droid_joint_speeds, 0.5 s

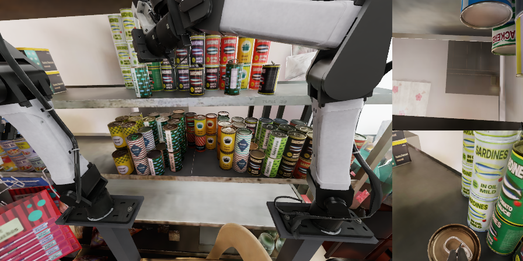R joints 74 105 116 -28 25 6, 214 188 417, 64 73 -25, 75 -66 1, 0. L joints 96 95 82 -91 56 -76, 110 578 219, 83 -4 -55, 2 100 -4, 92. Camera -245 -5 407, 89 8 -46, 7 -100 -3

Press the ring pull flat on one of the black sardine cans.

[0.08, -0.48, -0.48, -0.19, 0.54, 0.25, 1.00, 0.00, 0.00, 0.00, 0.00, 0.00, 0.00, 0.00]
